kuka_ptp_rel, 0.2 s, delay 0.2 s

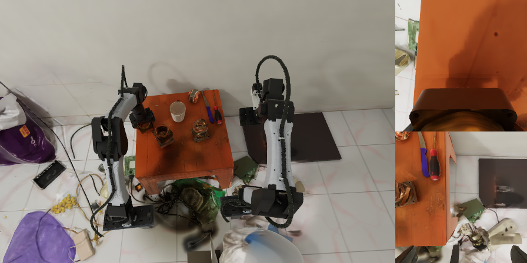R joints -13 72 82 -72 -6 -11, 281 -296 263, 48 0 -88, -1 -100 0, 93. L joints -9 130 107 -67 1 -26, 431 179 41, -1 -1 -100, 29 -96 1, 71. Camera -132 -47 945, 48 -3 -88, -10 -99 -2

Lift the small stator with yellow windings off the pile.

L: PTP_REL {A1 0.00, A2 -0.11, A3 -0.03, A4 0.02, A5 0.00, A6 0.00}
L: GRIP(29.7)
